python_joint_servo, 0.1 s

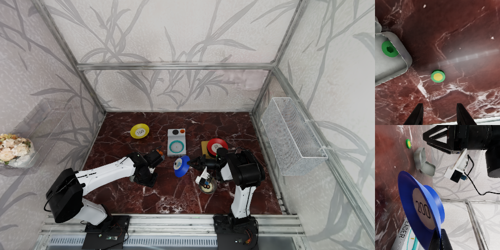R joints 12 109 25 68 -73 -104, 273 -86 103, 9 99 -8, 3 7 100, 3. L joints -46 89 57 -59 0 -31, 176 125 67, -1 1 -100, -25 -97 -1, 38. Camera -107 -85 905, 63 1 -78, 1 -100 -1
right.servo_j([0.213, 1.905, 0.439, 1.183, -1.280, -1.822])
right.gripper.move(0.003)
left.servo_j([-0.805, 1.545, 0.994, -1.025, 0.000, -0.549])
left.gripper.move(0.038)

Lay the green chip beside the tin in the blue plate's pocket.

right.servo_j([0.212, 1.905, 0.439, 1.183, -1.280, -1.825])
right.gripper.move(0.000)
